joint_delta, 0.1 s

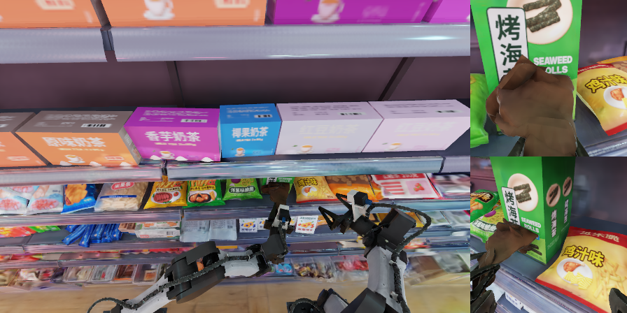R joints -45 65 37 -9 -75 -34, 290 -373 129, 83 53 -15, 53 -85 -2, 93. L joints -71 143 93 59 -56 9, 324 -213 55, 96 -26 9, -26 -97 -3, 36. Camera -42 -26 731, 69 -3 -73, -4 -100 0

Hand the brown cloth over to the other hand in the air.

R500500499500500500500 L496493494505495501495
